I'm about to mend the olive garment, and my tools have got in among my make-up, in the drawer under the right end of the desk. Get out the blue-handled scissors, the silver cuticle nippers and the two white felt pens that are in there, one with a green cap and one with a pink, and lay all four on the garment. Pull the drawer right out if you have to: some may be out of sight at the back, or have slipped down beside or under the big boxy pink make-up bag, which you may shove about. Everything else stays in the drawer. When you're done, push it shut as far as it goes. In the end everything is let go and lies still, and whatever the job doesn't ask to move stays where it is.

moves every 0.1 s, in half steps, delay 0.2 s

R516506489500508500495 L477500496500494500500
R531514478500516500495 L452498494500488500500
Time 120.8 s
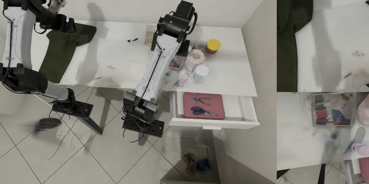C566 R532643364508589544598502478095 L417643393513589543597498475094

R554522462498530500487 L421496487500482500500
R569522452502538498490 L408496481498482500500
R582520445503544495484 L405494478500482500500
R586522443505546495489 L407490479500486500500
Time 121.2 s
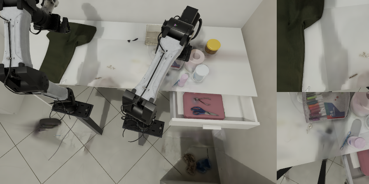C566 R538647360510591540595503468084 L408643392508590544599498485094

R588522446505546493484 L408486481502486500500
R590524448503546493490 L406486486502486500500
R590524448503546493484 L408488485502486500500
R592524448503548493489 L408488485502488500500
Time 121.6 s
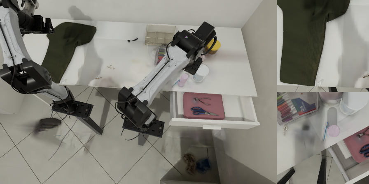C566 R552653349520592534583502444064 L390643389501590543600499501094

R594528447503548493484 L410488487502488500500
R597530449501548496489 L411486489502488500500
R599532449501548496484 L432488491504490499500
R600532446499548496490 L446490495504494499500
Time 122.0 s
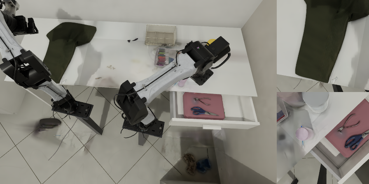C566 R565658339529592527565502424044 L372642386494591542599499514094

R600532444499550496485 L477490498
R600532444499550494489 L492488501
R600532444499552494484 L503490504504504499500
R602532442499552494489 L504490501
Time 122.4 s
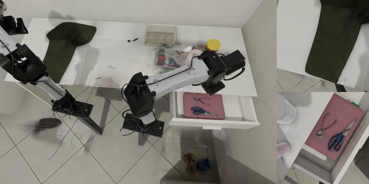C566 R580665329533593517543501410025 L363642385492591541598500520094

R596528443499550494489 L504492501
R594522445501546494494 L505492503
R580504460500538490491 L502492502
R570494470500530488500 L502494502
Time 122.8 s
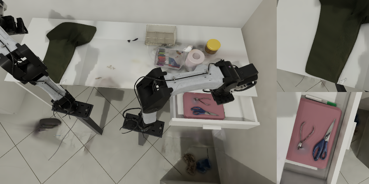C566 R592673319533594506519500402006 L363642385492591541598500520094

R548488484500520488500
R531486493500512490500
R522484496501506492500
R518484497501504492500
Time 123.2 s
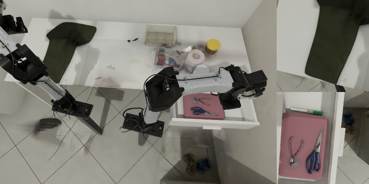C566 R600675314535594501504499400000 L363641385492590543598499519094

R518484499501502494500
R518486499501502494500
R514488500499502494500
R508496499
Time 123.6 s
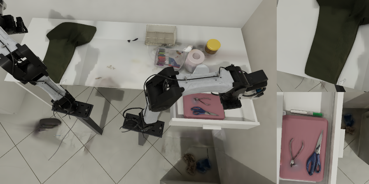C566 R601675314537593501503500400000 L363641385493590543598499519094

hold
hold
hold
hold
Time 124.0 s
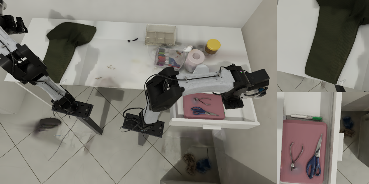C566 R603674314538592500502499400000 L363641385493590543598499519094

hold
R516518499501502504500
R531536501501502508500
R555566501500504514500
R567586501501506518500
R580598503501506520500
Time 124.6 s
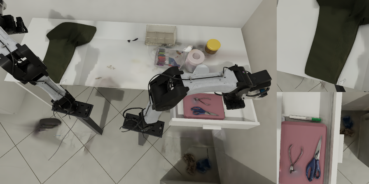C566 R606677314536593499502499400000 L363641385493590543598499519094

R584604502503506520500
R580604503503506520500
R574606504505506519500
R556606505505506517500
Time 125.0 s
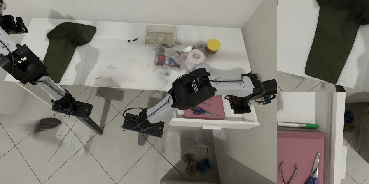C566 R620694313525597497498497400000 L363641385493590543598499519094

R539610505505504517500
R513610504504502513500
R505610505506502509500
R495592493505500505500
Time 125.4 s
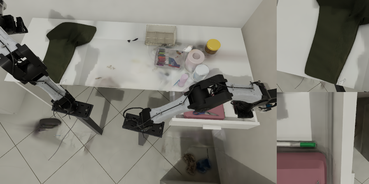C566 R630712313518598495495496400000 L363641385493590543598499519094

R490580479505500505500
R486556468505500505500
R485536462505498505500
R483522450505496505500
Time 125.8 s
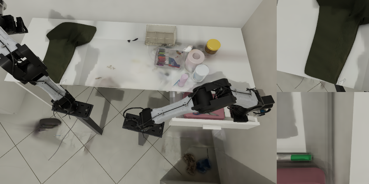C566 R632724310517598496493497400000 L364641385493590543598499519094

R479518439503494506500
R474518407499496506500
R470514375495498507500
R467512354491500508500
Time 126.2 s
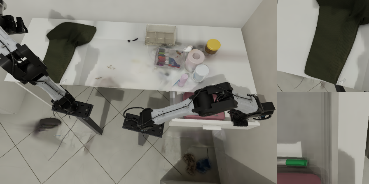C566 R633726308518598502494503400000 L364641385493590543598499519094

R465510346487500508500
R466510348487500508500
R465510358487496508500
R465510370490494510500
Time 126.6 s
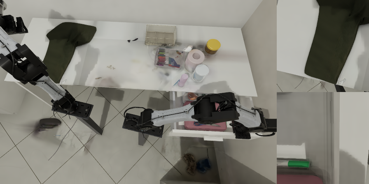C566 R632727291519598504492505400000 L364641385493590543598499519094

R467510378492494512500
R469512388494494511500
R468514394494494511500
R469514412496494511500
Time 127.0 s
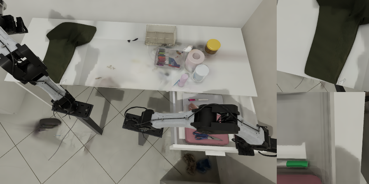C566 R631726272520598501492503400000 L364641385493590543598499519094

R469514428496494511500
R470514446498496511500
R472514458498496511500
R473516462500496512500
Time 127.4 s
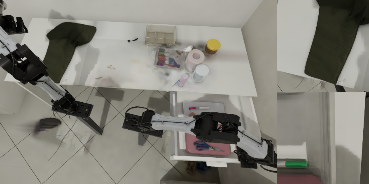C566 R631726260520598500492501400000 L364641385493590543598499519094

R473516462500496512500
R474516468500496510500
R475516472499498508500
R476516478499498508500
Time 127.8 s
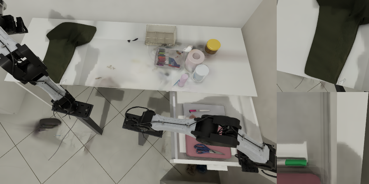C566 R630726256518598500494501400000 L364641385493590543598499519094

R477516482499500508500
R477516484499500508500
R477516484499500508500
R477516484499500508500
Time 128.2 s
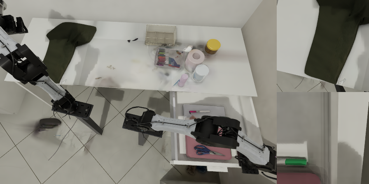C566 R630726255519598500494501400000 L364641385493590543598499519094

R477516486499502508500
R480516491499502508500
R483514493497502509500
R483514495497502509500
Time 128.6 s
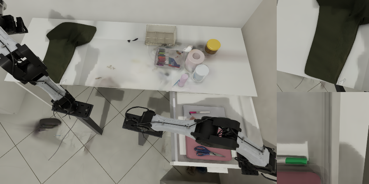C566 R629726254519598501495502400000 L363641385493590543598499519094

R485514493497502507500
R486512492497502507500
R488510492
R488510492
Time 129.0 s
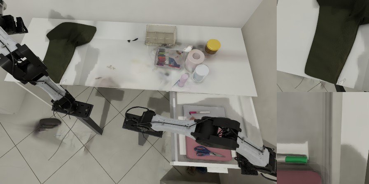C566 R629727254517598501495502400000 L363641385493590543598499519094

R488510492
R490508492
R490508492
R489490508496502503514
R488470522496502503506
R469440532495506495508
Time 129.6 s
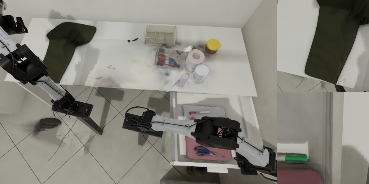C566 R628727254517599502495502400001 L363641385493590543598499519094

R455404534495510485500
R445382544495510468517
R455370546495512450514
R452400551494510444520
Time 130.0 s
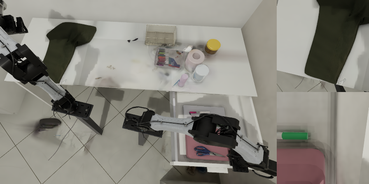C566 R616727257509600500492500400012 L363641385493590543598499519094

R450432549496508444513
R447458546496508444519
R449464543498508443513
R453458543498506440520
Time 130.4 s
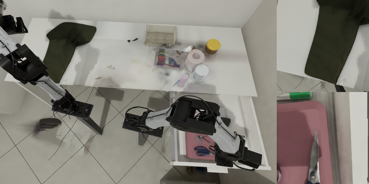C566 R598718261522597493485497401037 L363641385493590543598499519094

R459452544495504438514
R463452543495502438518
R463456543496500442512
R480458536499498447512
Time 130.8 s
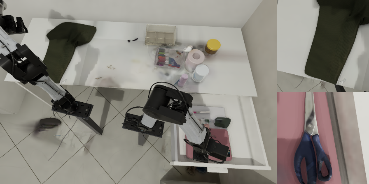C566 R578719265534593487476495403061 L363641385493590543598499519094

R494460534500496453506
R519462529501492461500
R531464527502488467500
R541466525503488473500
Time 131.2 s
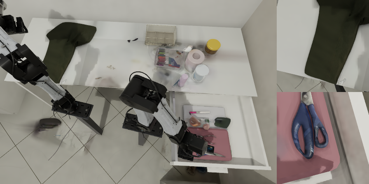C566 R567718268546587481470495405075 L363641385493590543598499519094

R539468526504488475500
R537470526504488477500
R535472526504488477500
R531476525505490481500
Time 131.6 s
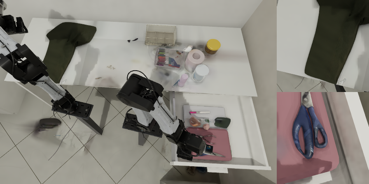C566 R567717268549585480470495405075 L363641385493590543598499519094

R522484521506492487500
R513492514505494493500
R503496508
hold
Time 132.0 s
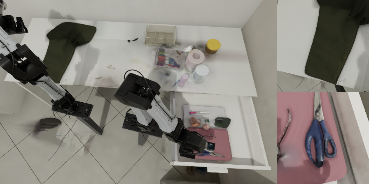C566 R571714270557580483473499404075 L363641385493590543598499519094

hold
hold
R496504499
R496504499
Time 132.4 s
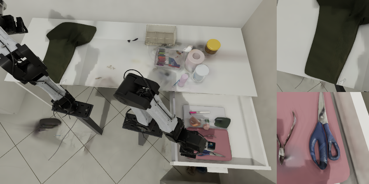C566 R572714271558580485474500403075 L363641385493590543598499519094

R496504501
R498504498
R498504498
R498504498
R498504500
R498504500
R498504500
R498504498
R498502498
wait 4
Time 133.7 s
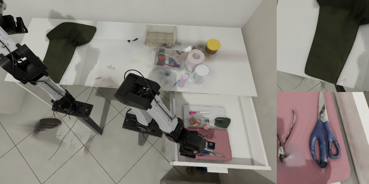C566 R571714271558580485475500403075 L363641385493590543598499519094

R525522492
R550546485
R562550481
R573526475494502487500
R578492468488504478500
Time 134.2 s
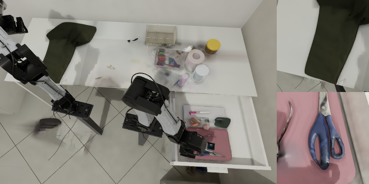C566 R571722272552585488476502403075 L363641385493590543598499519094

R574486469490504477500
R553490479493504483500
R534496484496504487500
R525498490496504489500
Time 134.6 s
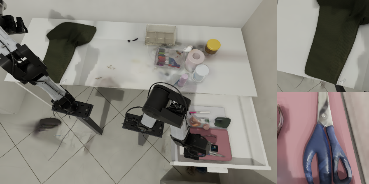C566 R578727269554583487476500403075 L363641385493590543598499519094

R521498492496502490500
R517502493497502492500
R515504495499502492500
R512508498499502494500
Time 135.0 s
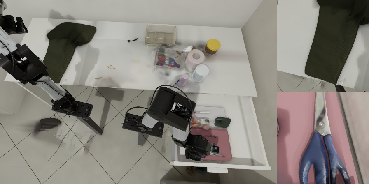C566 R580728268556582486475500403075 L363641385493590543598499519094

R508512499
R504510501
R498510502
R494510503
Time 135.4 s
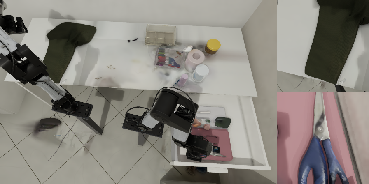C566 R583728268558580485475500403075 L363641385493590543598499519094

R494510503
R494510503
R495510505
R493510505
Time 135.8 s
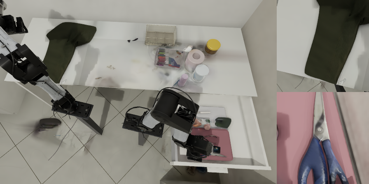C566 R583728268559579485475500403075 L363641385493590543598499519094

R492510503
R492510503
R492510503
R492510503
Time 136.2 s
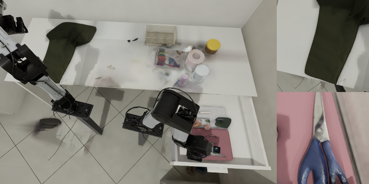C566 R583728267560579485475500403075 L363641385493590543598499519094

R491506506
R491502506
R490502504501500506460
R490502504501500506460
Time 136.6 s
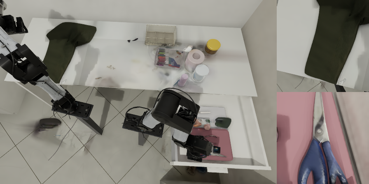C566 R583728267560579485475500403075 L363641385493590543598499519094

R488504500499502506460
R488504500501502506460
R490504500501502506460
R490504500501502506460
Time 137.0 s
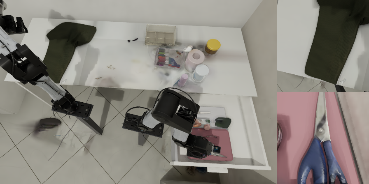C566 R584728268560579485475501403048 L363641385493590543598499519094

R480482503
R470462505
R461436509
R463416508
